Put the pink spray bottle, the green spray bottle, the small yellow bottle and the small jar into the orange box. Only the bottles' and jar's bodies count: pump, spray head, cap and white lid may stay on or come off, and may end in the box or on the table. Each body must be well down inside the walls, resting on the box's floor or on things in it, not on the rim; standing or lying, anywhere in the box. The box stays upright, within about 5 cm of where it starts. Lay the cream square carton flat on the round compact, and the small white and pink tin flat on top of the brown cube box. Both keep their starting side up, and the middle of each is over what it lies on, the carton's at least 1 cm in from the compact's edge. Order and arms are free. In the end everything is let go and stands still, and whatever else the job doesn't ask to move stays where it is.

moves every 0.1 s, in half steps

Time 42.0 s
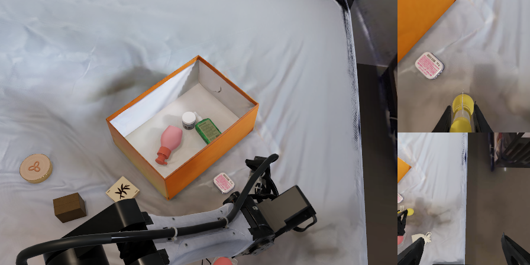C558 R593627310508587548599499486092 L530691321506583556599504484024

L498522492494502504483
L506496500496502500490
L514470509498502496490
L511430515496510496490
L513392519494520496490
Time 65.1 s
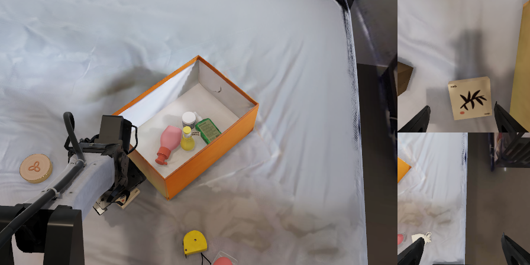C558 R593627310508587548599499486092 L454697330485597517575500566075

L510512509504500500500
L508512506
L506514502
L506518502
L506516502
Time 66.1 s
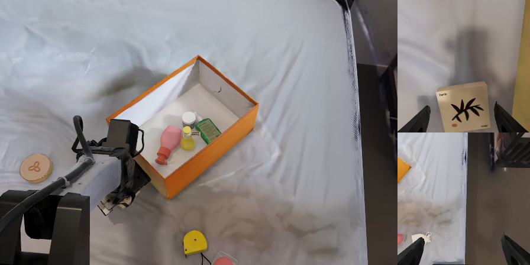C558 R593627310508587548599499486092 L456702332485597518576500565075

L499514486496500500500
L499510490
L501510490
L499512488496500500500
L499514482
L500500500500500500500
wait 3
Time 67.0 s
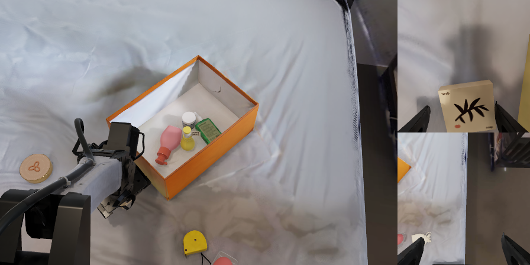C558 R593627310508587548599499486092 L456703330485597517576501565075

L500500500500500500460
L500500500500500500460
L500500500500500500478
L500500500500500500478
L500500500500500500478
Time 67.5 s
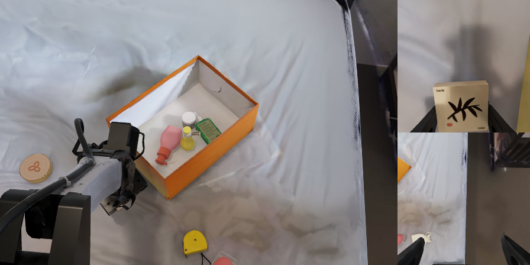C558 R593627310508587548599499486092 L456703330484597517576501565056

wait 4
L498478508504500500490
L495456518506500498490
L493416522510500499490
L492380534516500499490
L463360548522498497490
L435360552520496499490
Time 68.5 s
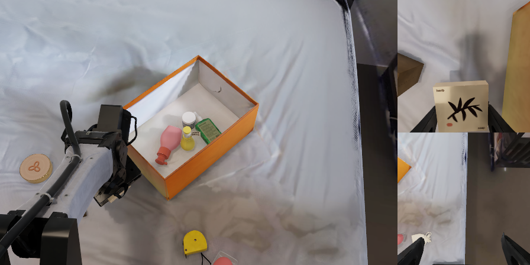C558 R593627310508587548599499486092 L452688331484598515574502567056

L393394554516496499490
L369424557514500499490
L351466556508504498490
L351502552502508498490
L359530550502510496490
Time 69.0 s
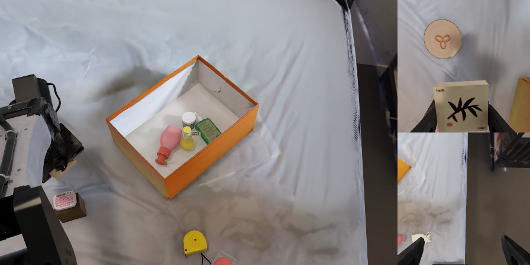C558 R593627310508587548599499486092 L423681339482597516567500574056

L363536554504512496490
L389538548506512496490
L412540541508510498490
L452536529506510498490
L475532521506508498490
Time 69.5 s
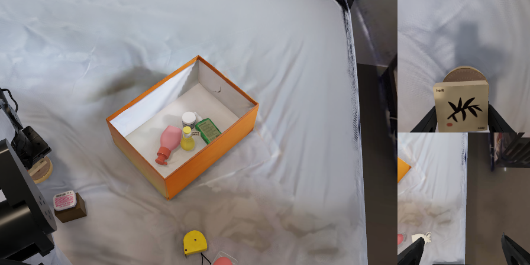C558 R593627310508587548599499486092 L404692345484598515568500573056

L489528517506506498490
L493530510506504498490
L504530498502504494490
L512528493498502492490
L510516499500502494490
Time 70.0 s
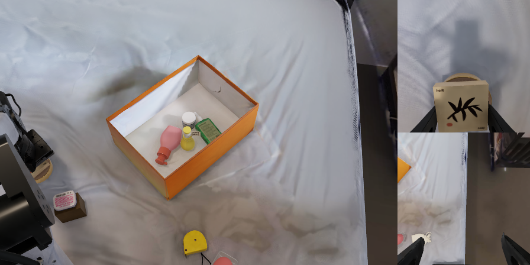C558 R593627310508587548599499486092 L403697346484598516570500572056

L506508502
L504506502
L502506502
L504506502
L504504504
L504504504
L502504504
L502504504
L502504504
L502504504
L502504504
L504504502
L504504502
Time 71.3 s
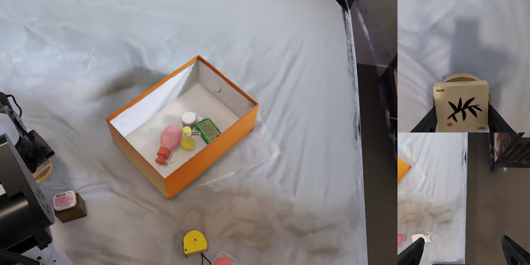C558 R593627310508587548599499486092 L404698346485597516570499572056

L504504500
L504504500
L504504500
L504504500
L504504500
L504504498
L504504498
L504504498
L504504498
L504504498
L502504498
L498492506502500500506
L493482514506500502500
L493482512506500502530
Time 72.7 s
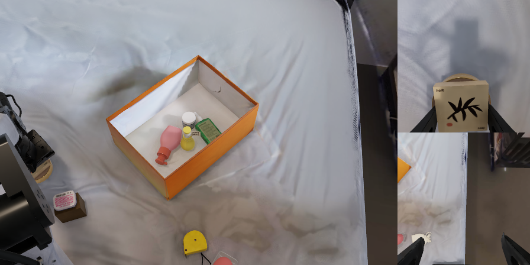C558 R593627310508587548599499486092 L404697346485597517570498571062

L493482512504500502529
L492484508502500504516
L488484505
L488484505
L488484505
L488470505502498506500
L488456505502498506500
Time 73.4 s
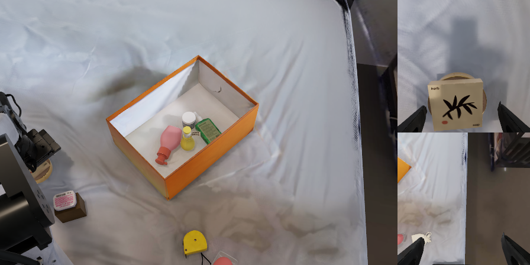C558 R593627310508587548599499486092 L405697346487598517570497571084

L485420509504498508500
L483386513508498508500
L496356496511500511500
L509336474513500513500
L523348453513500513500
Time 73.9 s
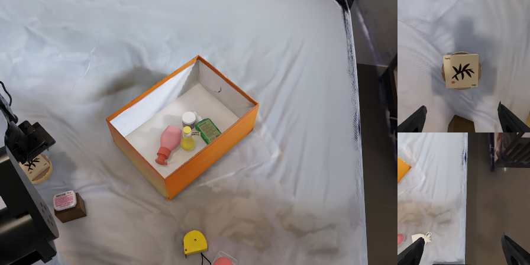C558 R593627310508587548599499486092 L408681341490599513570498571084

L529372444513500511500
L527410447510500509500
L525442451504500506500
L516464465
L509472474
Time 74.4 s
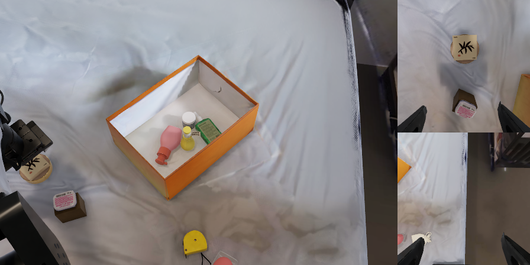C558 R593627310508587548599499486092 L413668333488598516570497571084

L505476484
L501478488
L501480488
L501480490
L501480490
L501480490
L501480490
L501480490
L501480490
L501480490
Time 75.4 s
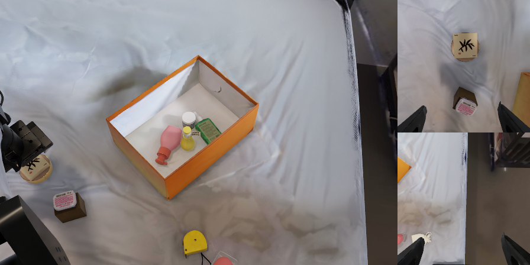C558 R593627310508587548599499486092 L414666332488598517571497571084

L498482492
L498490494
L498498496
L498500496
hold
L498500496
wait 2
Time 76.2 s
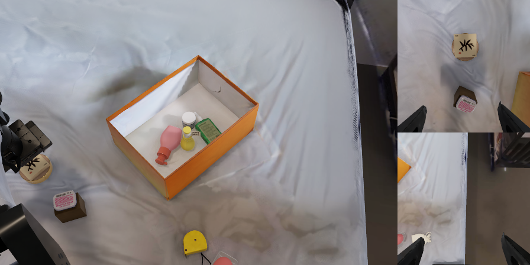C558 R593627310508587548599499486092 L414665331487597518571497571084

hold
hold
hold
hold
hold
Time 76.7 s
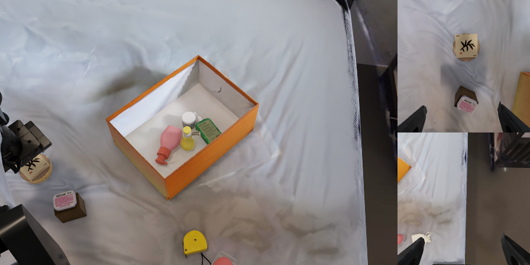C558 R593627310508587548599499486092 L414664331486597517570498571084

hold
hold
hold
hold
hold
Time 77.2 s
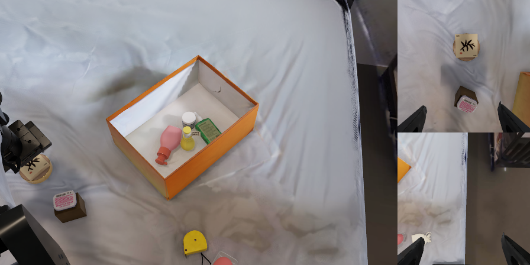C558 R593627310508587548599499486092 L414665331486597517570498571084

hold
hold
hold
hold
hold
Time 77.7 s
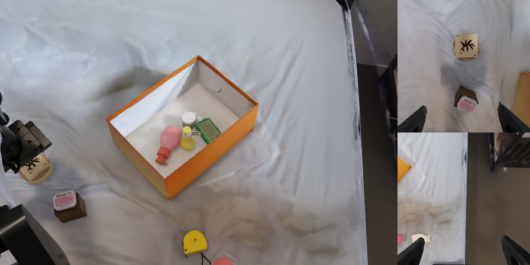C558 R593627310508587548599499486092 L414665331486597517570498571084

done
